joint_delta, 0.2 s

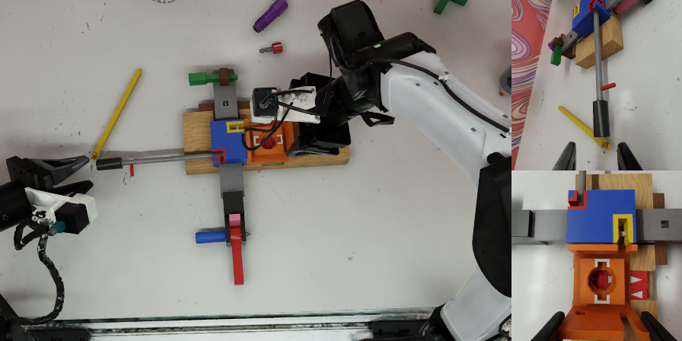R joints 22 105 73 -48 -29 -70, 310 -93 77, -3 50 -87, 100 7 0, 64. L joints 11 67 17 -3 53 101, 248 216 74, 52 -71 -48, -71 -4 -71, 32. Camera 0 0 854, 31 -5 -95, -3 -100 4

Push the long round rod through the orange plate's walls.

R500500500500500500459 L477533489566487474499
